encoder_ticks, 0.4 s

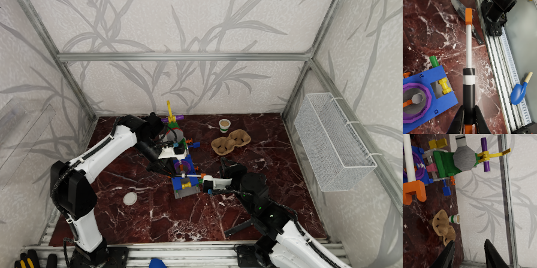R joints 39 38 29 -5 14 -74, 254 -151 259, 88 41 -22, 29 -11 95, 38. L joints -29 107 100 -84 43 66, 243 34 212, -35 -59 -73, -93 17 31, 13. Camera -121 -72 892, 63 0 -78, -1 -100 0
2497,2478,2375,1996,2207,1207,38,1723,3263,3180,1092,2542,2794,13

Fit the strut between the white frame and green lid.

2713,2626,2379,2203,2507,1106,38,1769,3298,3267,1030,2620,2664,0
